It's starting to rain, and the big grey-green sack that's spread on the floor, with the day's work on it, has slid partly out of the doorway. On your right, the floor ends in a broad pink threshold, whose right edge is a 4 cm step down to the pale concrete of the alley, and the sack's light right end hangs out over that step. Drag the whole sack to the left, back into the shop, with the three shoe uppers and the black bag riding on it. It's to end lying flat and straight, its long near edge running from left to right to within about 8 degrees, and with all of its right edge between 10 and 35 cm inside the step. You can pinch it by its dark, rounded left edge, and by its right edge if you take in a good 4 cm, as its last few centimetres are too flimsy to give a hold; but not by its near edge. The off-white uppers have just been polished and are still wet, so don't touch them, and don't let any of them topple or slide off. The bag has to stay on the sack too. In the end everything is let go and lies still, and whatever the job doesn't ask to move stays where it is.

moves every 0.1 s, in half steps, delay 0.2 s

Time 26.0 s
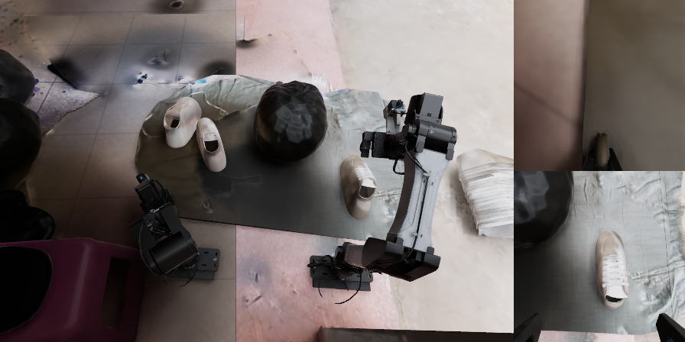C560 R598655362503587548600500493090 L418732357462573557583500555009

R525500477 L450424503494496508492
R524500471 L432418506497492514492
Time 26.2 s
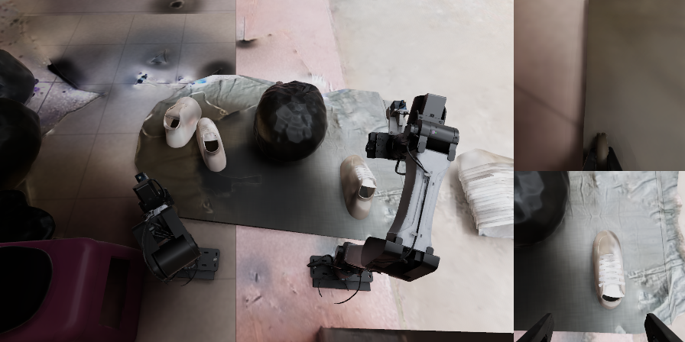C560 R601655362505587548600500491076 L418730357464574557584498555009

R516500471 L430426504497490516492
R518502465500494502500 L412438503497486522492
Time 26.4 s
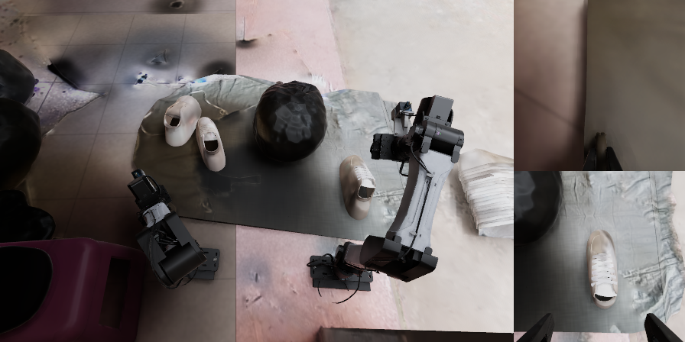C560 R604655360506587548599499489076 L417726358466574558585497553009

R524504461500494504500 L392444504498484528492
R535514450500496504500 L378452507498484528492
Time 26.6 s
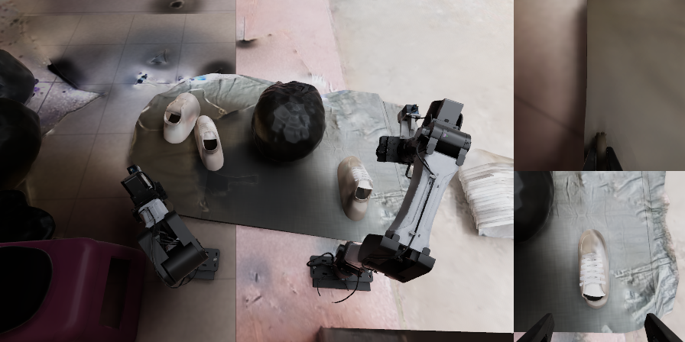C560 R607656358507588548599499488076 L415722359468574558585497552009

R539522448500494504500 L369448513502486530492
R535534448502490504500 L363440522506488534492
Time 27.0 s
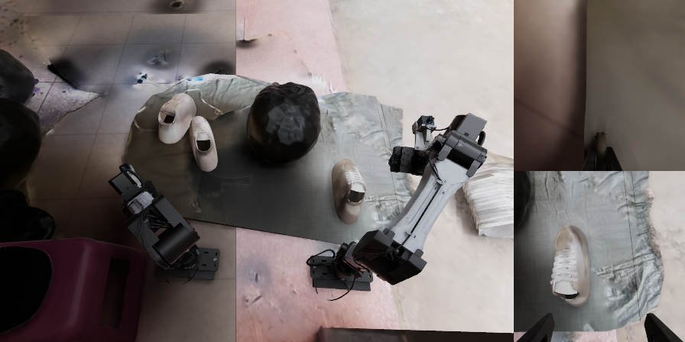C560 R617659351508588546599499484076 L407724360470578555586497550009

R500508492508486500500 L389428518510486537492
R504518494510488499500 L383428519510486537492
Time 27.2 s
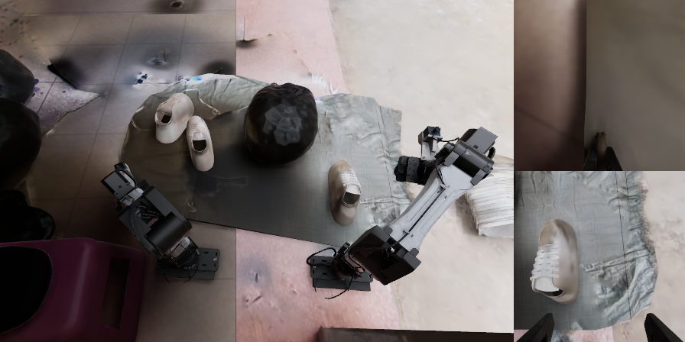C560 R621664346507589544599500483076 L403725361472578555587497549009

R513542481508492500500 L365432524510488535492
R509534481506494502500 L371430523510488537492
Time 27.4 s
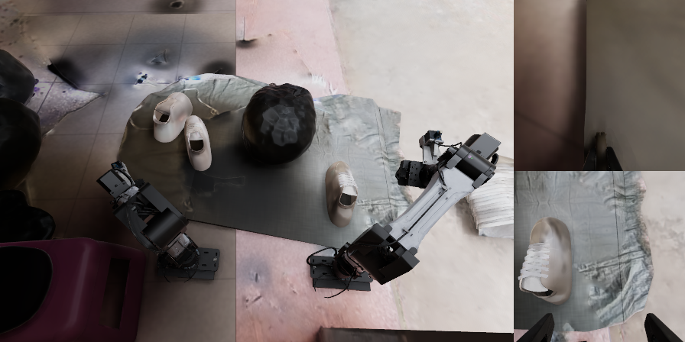C560 R622665345507589546599500486076 L401724362472578556588497548009

R506520492508492500500 L377428517510486539492
R504526496510492497500 L375428517510486539492
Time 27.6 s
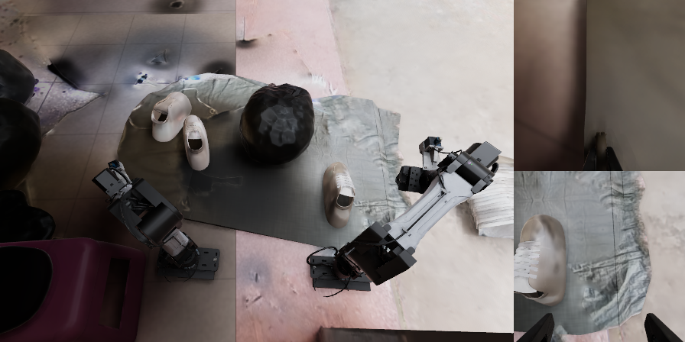C560 R623670342506589544599501484076 L397725363473578556588496547009

R503554490510494499500 L359430522508488538492
R499542490508496500500 L365428520508486538492
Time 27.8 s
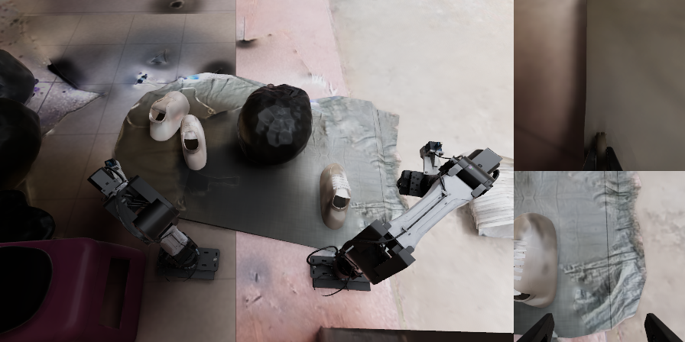C560 R625672341506589545599500485076 L395724364473578557589497546009

R502526498508494498500 L371426513508486540492
R502530504510494495500 L368430511508486538492
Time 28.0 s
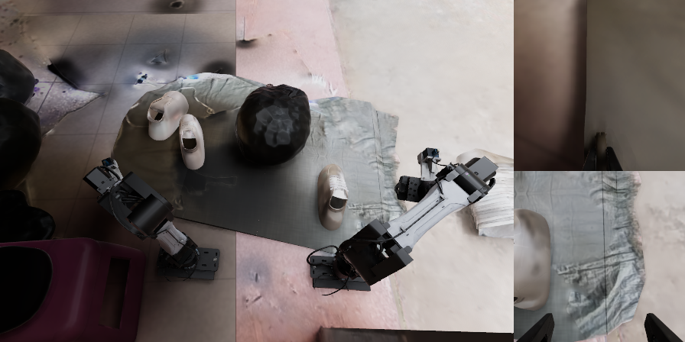C560 R625680338505590544599502484076 L390725366475578558590496544009

R498556496510498497500 L353432514508486538492
R494546496508498500500 L362432512506486538492
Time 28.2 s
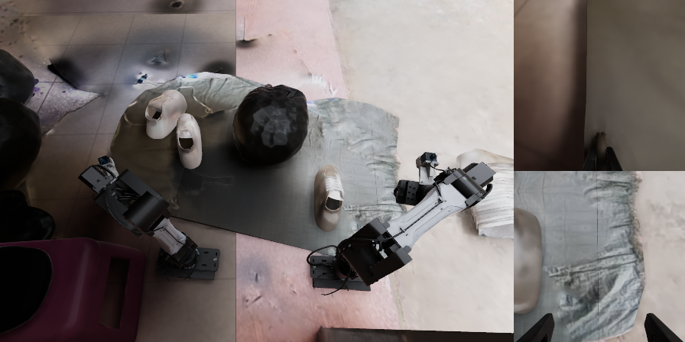C560 R626681339506589545599500485076 L388724367475577558590496543009

R498514504510496497500 L372422507506484544492
R503498512512496495500 L384424503506484542492
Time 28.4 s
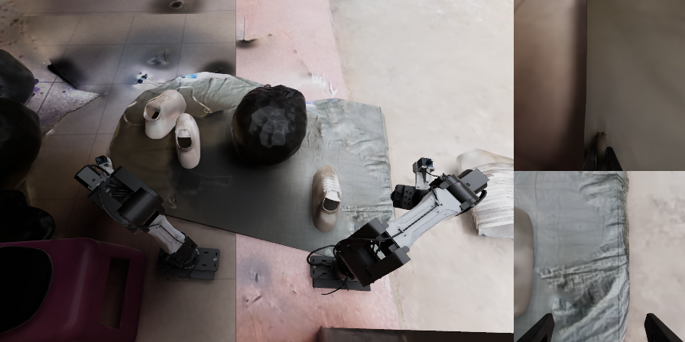C560 R625689336505590544599502484076 L384725369477578558591495542009

R494528506510498497500 L374436503506484538492
R486558501508498500500 L356438508506486536492
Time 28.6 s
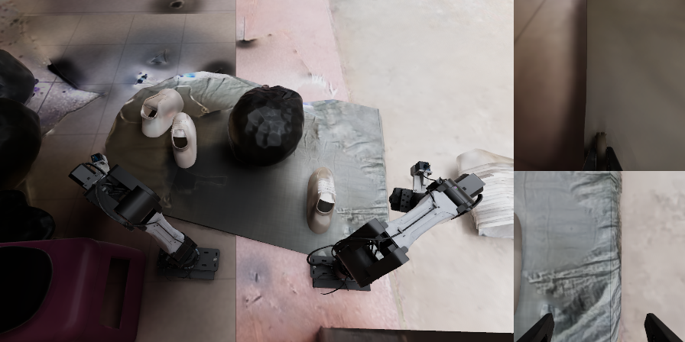C560 R626689337507589545599500485076 L382724369476577559591497541009

R486546499506498502500 L362436506506484538492
R496520504508498500500 L374430501506484540492
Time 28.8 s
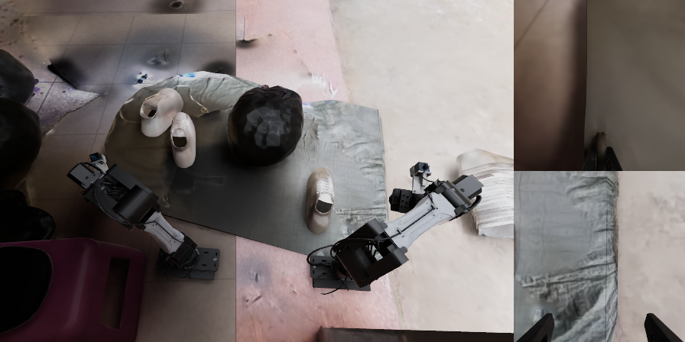C560 R626692337507589545599500485076 L381724370477577559591496541009

R500522508510500495500 L372430501506484540492
R490550507508500498500 L358432506506486538492
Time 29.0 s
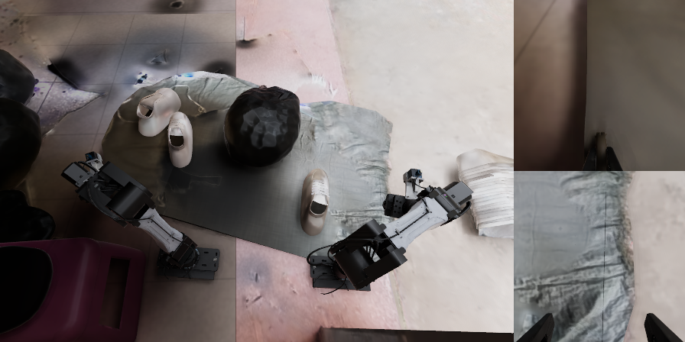C560 R625697336506589545599501484076 L376724371477577560592497540009

R484542503506500502500 L364434504504484536492
R488538507506500500500 L364434500504484538492
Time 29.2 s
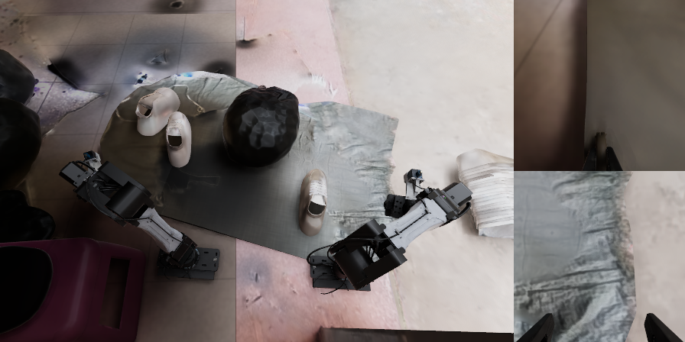C560 R625700336508589545599500484076 L375724372478577560592497539009

R495530510508502498500 L370434497504484536492
R490530509508502500500 L378440495504484534492
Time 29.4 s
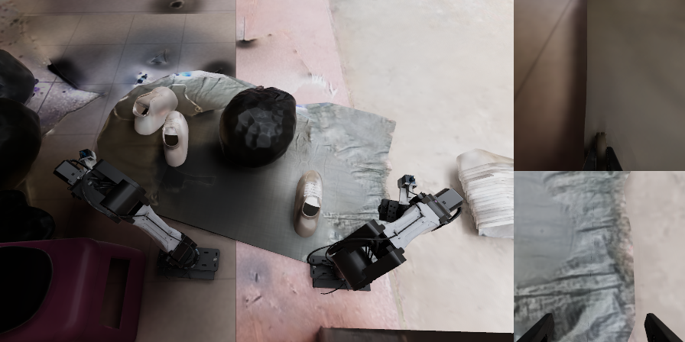C560 R623705335507589545599501484076 L371724374478576561593497537009

R488528509506500500500 L379440493504484534492
R493520510506500498500 L381438491504484534492
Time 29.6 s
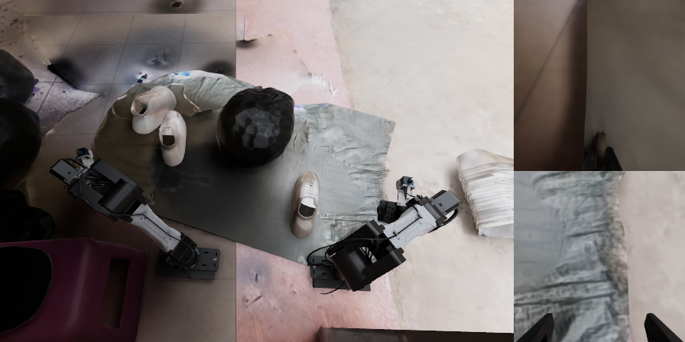C560 R623709335507589545599501483076 L368724375478576561593498537009

R491520511 L381438493504484534492
R492514508 L385438490504482536492
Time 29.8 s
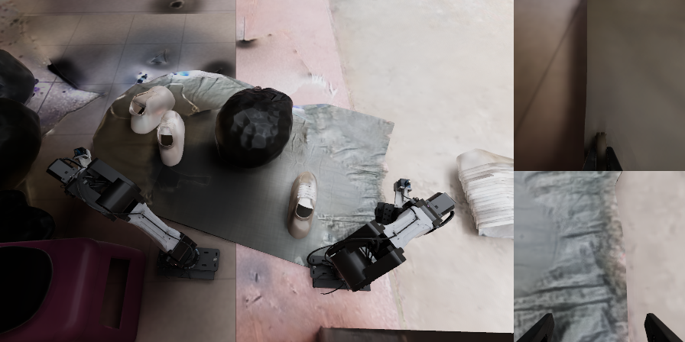C560 R623711335507589546599500483076 L366724375479576561593497536009

R492512506 L389438488504482536492
R492510506 L391438488504482534492
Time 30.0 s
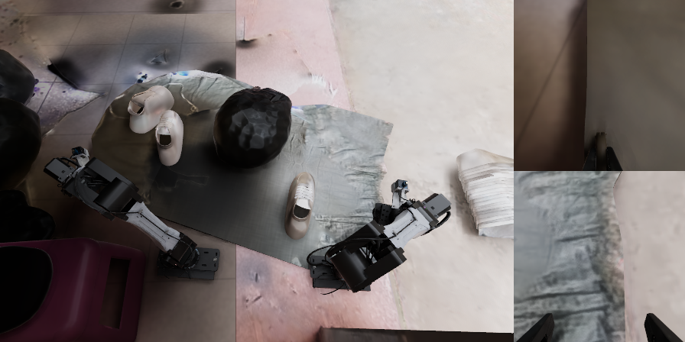C560 R622713335508588546599500483076 L364724376479576561594497535009

R490514505 L389438488504482534492
R492514504 L385434490504482536492
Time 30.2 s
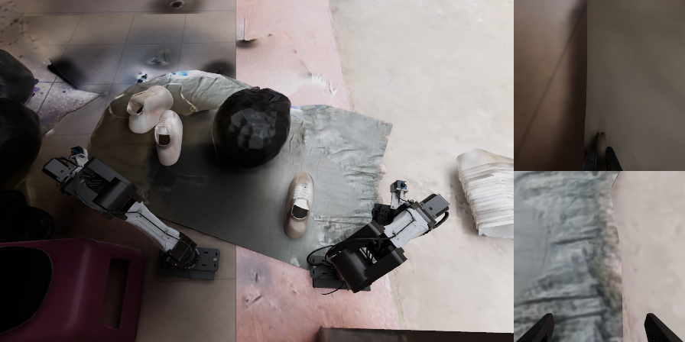C560 R622715336508588546599500483076 L363724376479577561594497535009

R492514502 L385434488504482538492
R492510502 L391436488504482536492
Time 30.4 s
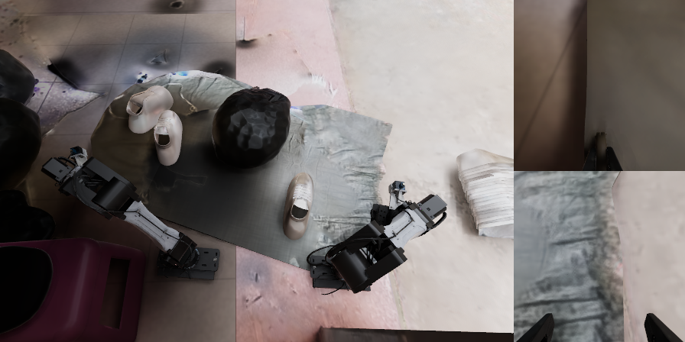C560 R621716336508588547599500483076 L362725376480577561594497535009

R492506502 L397438486504482536492
R494500502 L401438484504482534492
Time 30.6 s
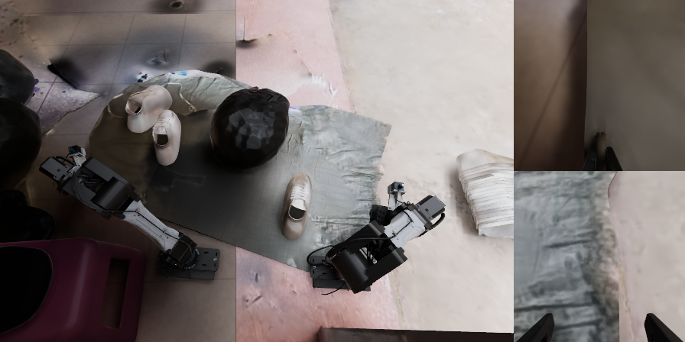C560 R621717336508588547599500483076 L361724377480577561594497534009

R494498502 L401438484504482536492
R494498502 L401438484506482536492
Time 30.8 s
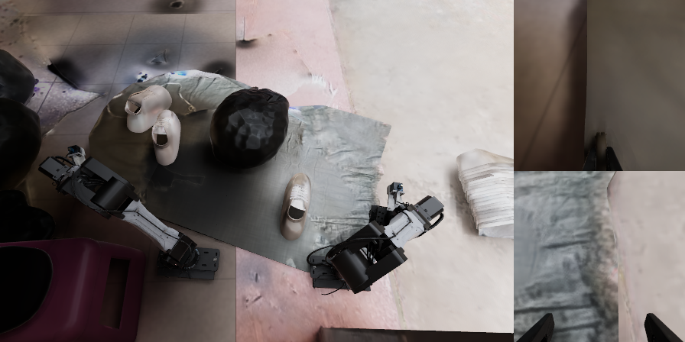C560 R621718336509588547599500483076 L361724377480577561594497534009

R492498502 L401438484504482536492
R494498502 L401438484504482536492
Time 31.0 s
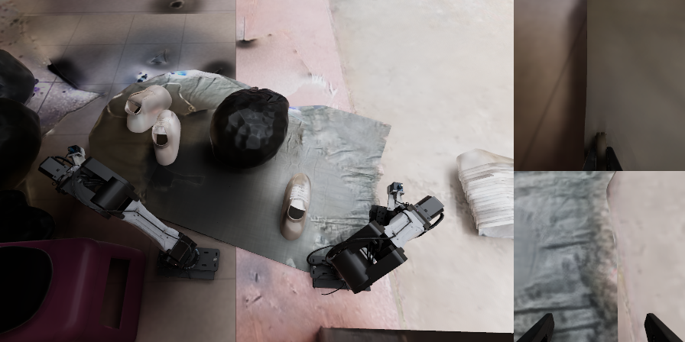C560 R621718336509588547599499483076 L361724377480577561594497534009

R494500500 L401438484504482536492
R496502498 L401438484504482536492
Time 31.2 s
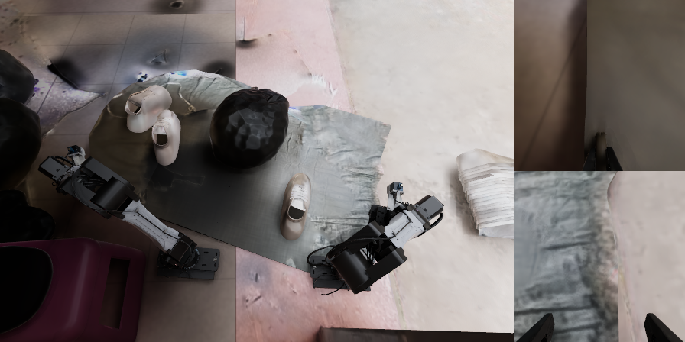C560 R621718336509588547599500483076 L361724377480577561594497534009

R496502498 L401438484504482536492
L401438484504482536492
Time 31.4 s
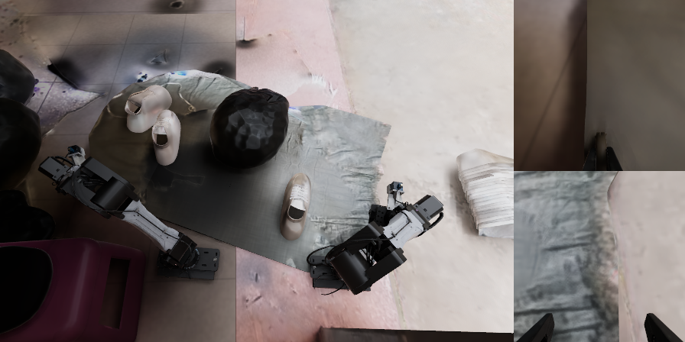C560 R621718336509588547599500483076 L361724377480577561594497534009

L401438484504482536492
L401438484504482536492
R500516504 L401438484504482536492
R505532510 L401438484504482536492
R509544516 L401438484504482536492
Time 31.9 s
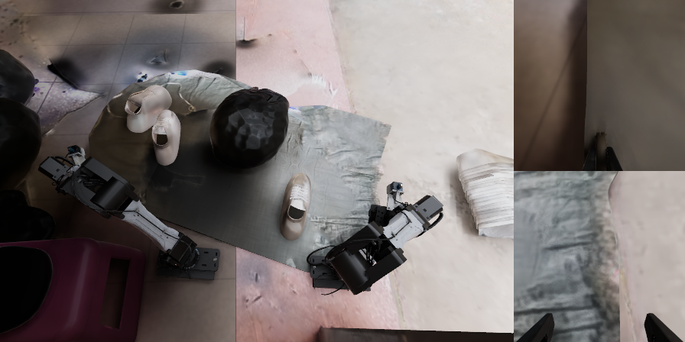C560 R620718336508588547599500483076 L361724377480577561594497534009

R515542519 L401438484504482536492
R521526519504502494500 L401438484504482536492
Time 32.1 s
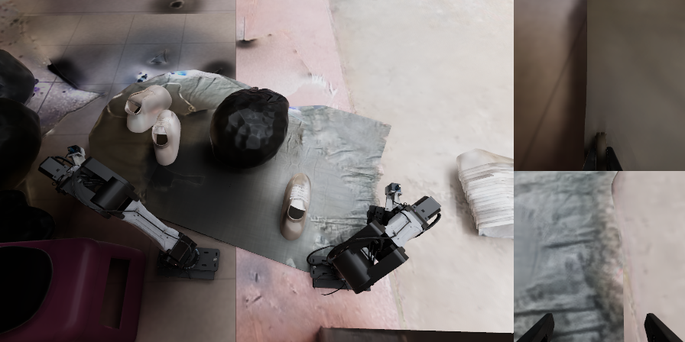C560 R619722336506589546599502483076 L361724377480577561594497534009

R521520517506502492500 L401438484504482536492
R519518513504502492500 L401438484504482536492
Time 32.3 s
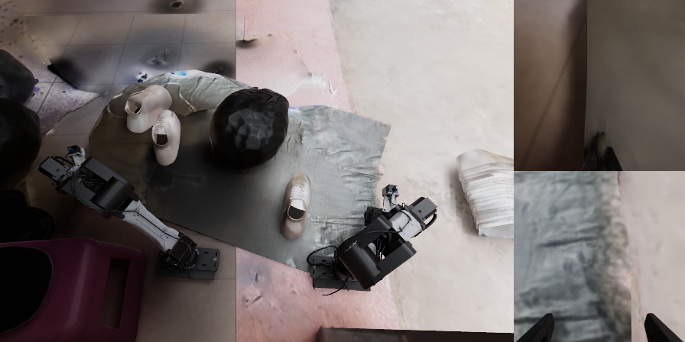C560 R619725337505589546599503483076 L361724377480577561594497534009

R514520507 L401438484504482536492
R514518505 L401438484504482536492
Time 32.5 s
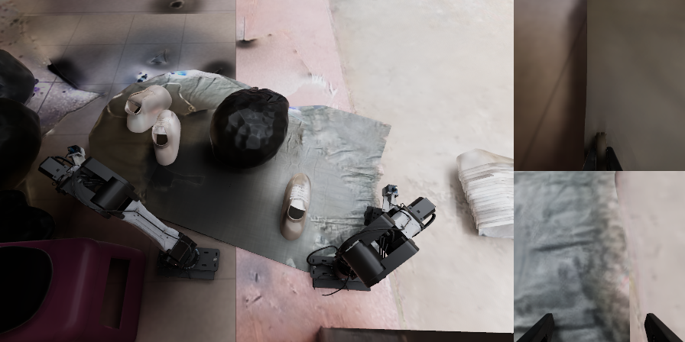C560 R620726338506588547599502483076 L361724377480577561594497534009

R514516505 L401438484504482536492
R512518505 L401438484504482536492
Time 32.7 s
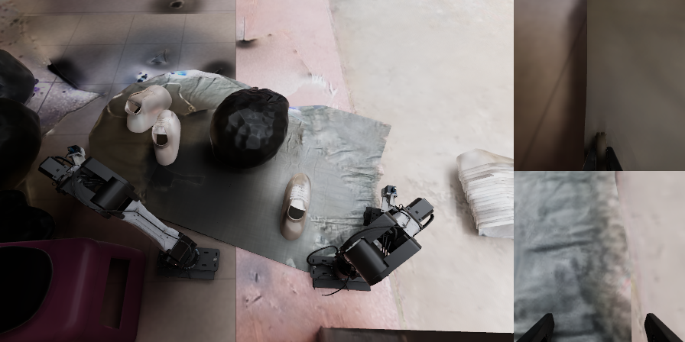C560 R620728338506588547598502483076 L361724377480577561594497534009

R508524502 L401438484504482536492
R504524498 L401438484504482536492
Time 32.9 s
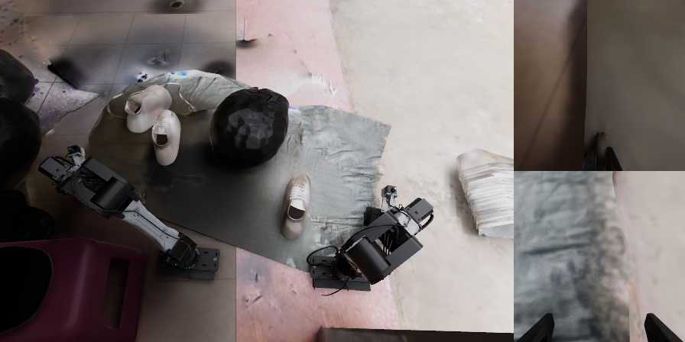C560 R621728339508587548598501483076 L361724377480577561594497534009

R502524492494500500460 L401438484504482536492
R497524488492500502460 L401438484504482536492
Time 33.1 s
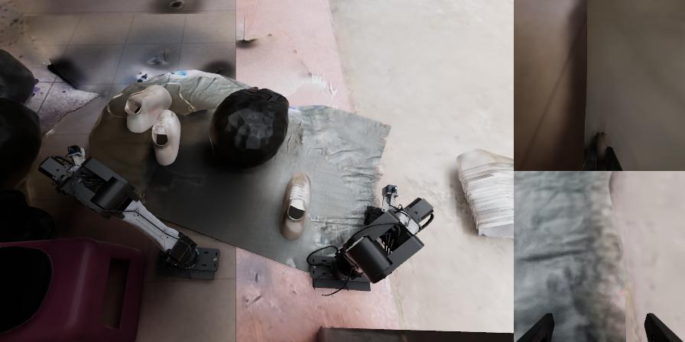C560 R622728340508586551599500483076 L361724377480577561594497534009

R497522486492500500460 L401438484504482536492
R499520484490502501464 L401438484504482536492
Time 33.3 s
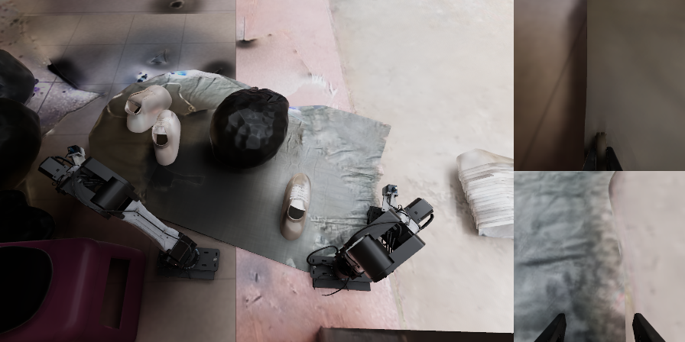C560 R622729341508585551599501483047 L361724377480577561594497534009

R499520484490502501474 L401438484504482536492
R497518484490500501491 L403440485504482536492
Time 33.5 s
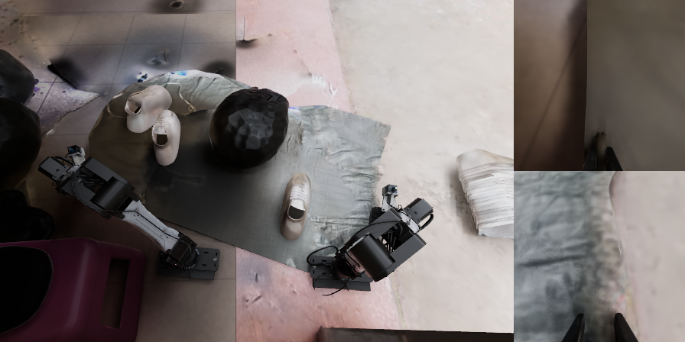C560 R622729341508585552599501483018 L361724377480577561594497534009

R497516484492500500491 L403440483504482536492
R497516484492500500491 L403440483504482536492
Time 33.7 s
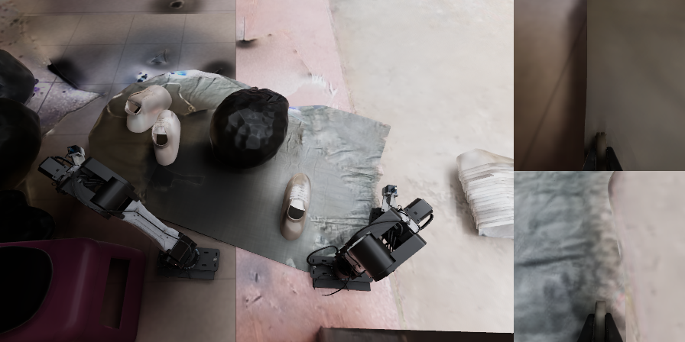C560 R622729341508585551598501483010 L360724377480577561594497534009

R497516484492500500491 L403440485504482536492
R495516486492500500491 L403440483504482536492
R495516486492500500491 L403440483504482536492
R495516486490500501491 L403440483504482536492
R497516484490500501491 L403440483504482536492
R497516484490500501491 L403440485504482536492
R497516484492500500491 L403440485504482536492
R497516484490500501491 L403440483504482536492
R496494502492498500491 L401448488506480534492
R495472518494496498491 L401456492506480534492
R496460538496496496491 L400458496506480534492
R497452556502494496491 L398458500508480534492
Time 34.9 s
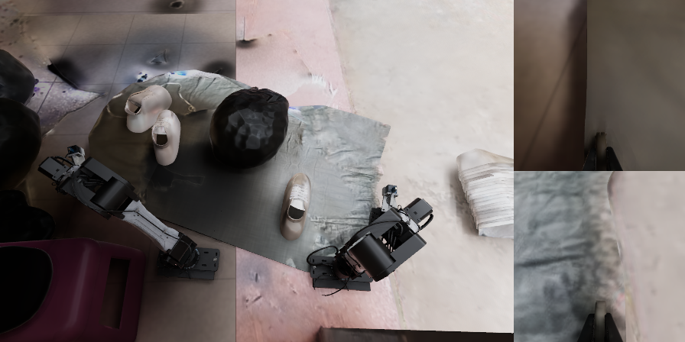C560 R622729341509587549598500482010 L360724377480577561594497534009

R496456574508492496491 L396450506510480533492
R503460590514492491491 L395442512512480533492
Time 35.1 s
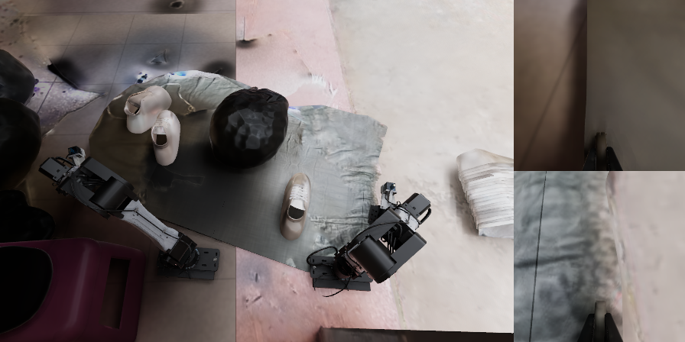C560 R620728343507589546598501483010 L360727376480578560594498535009

R502464606516492491491 L387432520514480535492
R503462618519490489491 L381426525514478535492
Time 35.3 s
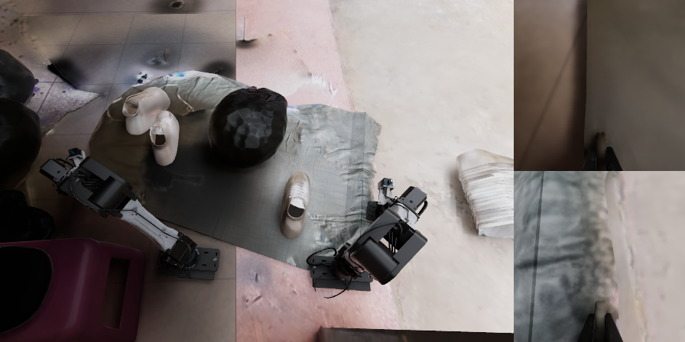C560 R618728345506589544599501484010 L359728376479578558593498536009

R498458634521490489491 L373424527516476535492
R490456645526488491491 L371424527516476535492
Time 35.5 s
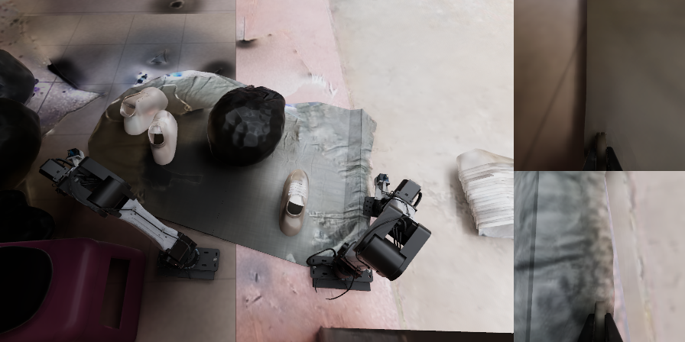C560 R616728351505591542599501485010 L357729377478579558592498538009

R483456659526486491491 L369426525514474533492
R478454670528486492491 L371428525514474531492
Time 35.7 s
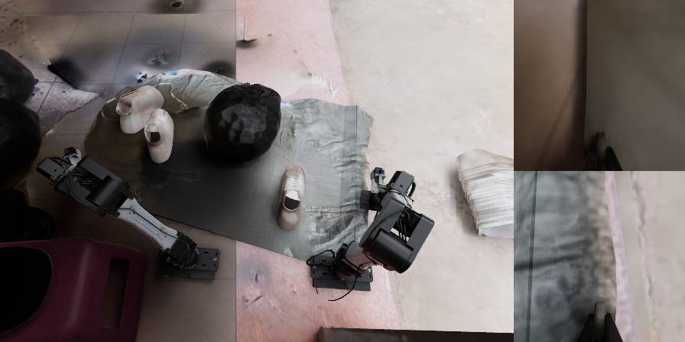C560 R614729357505591541599501487010 L353728378476578558592499540009

R472452680530486492491 L371428525514472529492
R466452686530484494491 L371428525514472529492
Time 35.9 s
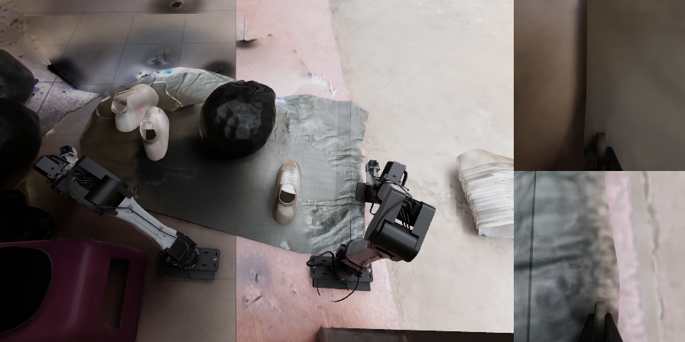C560 R612729366504592540599500490010 L349728380474578557591499542009

R461450689532484494491 L373430523514472527492
R457448691532484494491 L375432521514472527492
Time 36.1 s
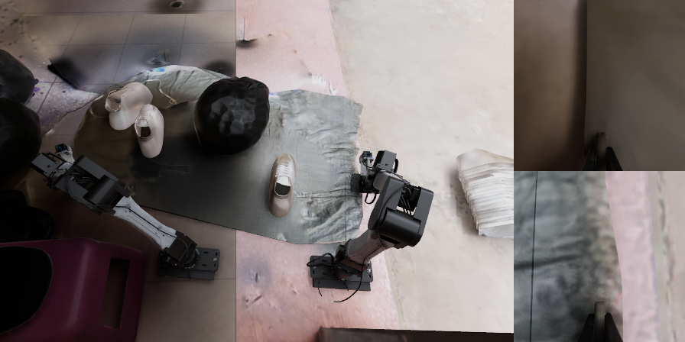C560 R608730375503592540600500492010 L344728381471577557589500545009

R454448687532484494491 L377432521514472527492
R454448683530484496491 L379432519512472527492
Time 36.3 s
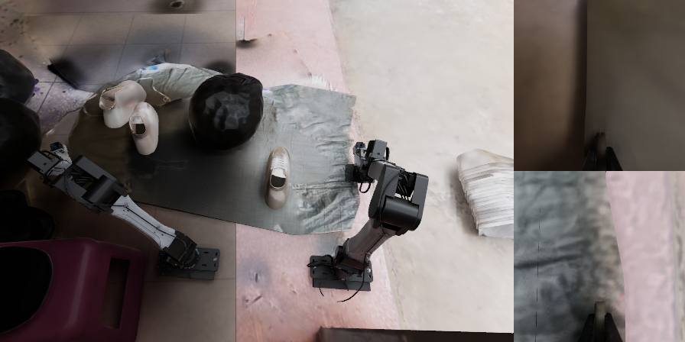C560 R605730383502592540600500495010 L341728383470577556588500547009

R456448673530486496491 L383430519512472529492
R455448665528486498491 L385428517512474529492
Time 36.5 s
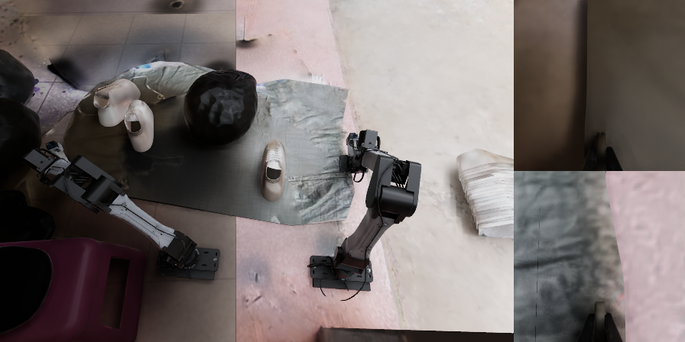C560 R600730396501591541600500499010 L336728384468577555586499551009

R461448652528488498491 L389428514510474530492
R462448644528488498491 L391428514510476530492
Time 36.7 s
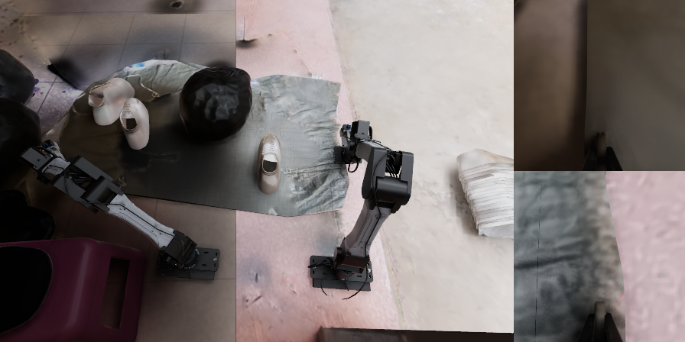C560 R596730405500591541600500502010 L332729386467577554584498554009

R467448630528490498491 L396428510510476531492
R471450622526490497491 L400428508510476531492
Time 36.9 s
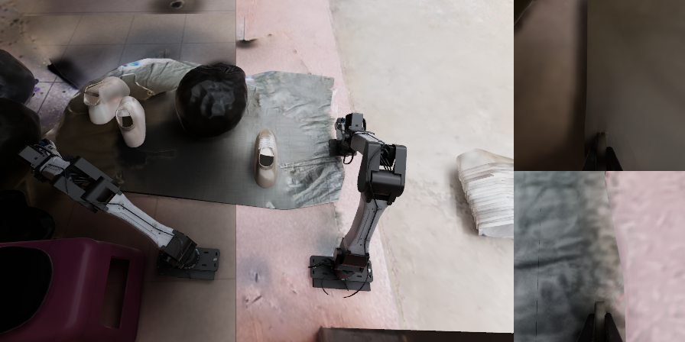C560 R593730411499591541600500504010 L330729387467577554583498555009

R474450612526490497491 L404428505510478531492
R476450606526490499491 L406428505510478531492
